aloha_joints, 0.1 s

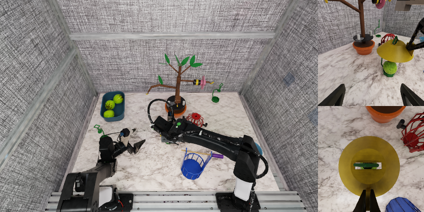R joints 58 108 94 -59 26 53, 286 12 156, 51 -1 -86, 1 -100 2, 6. L joints 3 71 9 50 50 9, 286 187 149, 66 -74 -13, -75 -67 0, 83. Camera -123 70 887, 64 0 -77, 0 -100 -1
[0.046, 1.236, 0.161, 0.877, 0.873, 0.152, 0.89, 1.009, 1.886, 1.649, -1.037, 0.446, 0.928, 0.06]

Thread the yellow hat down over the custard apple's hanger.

[0.046, 1.236, 0.161, 0.877, 0.873, 0.152, 0.88, 1.009, 1.889, 1.624, -1.004, 0.445, 0.929, 0.00]
